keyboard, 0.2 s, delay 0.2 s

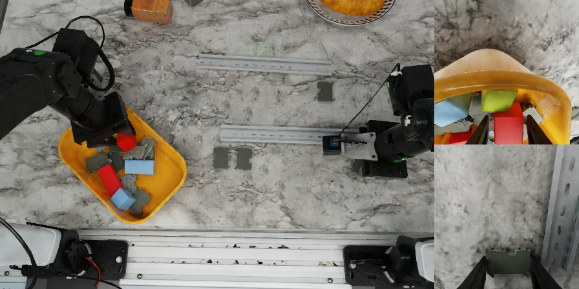R 250 696 185, -19 98 2, 5 -1 100, 46. L -225 665 236, 25 97 -6, 91 -21 36, 41. Camera 712, -5 95 30, 100 5 0

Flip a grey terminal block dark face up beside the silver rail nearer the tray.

R> z13 L> x21
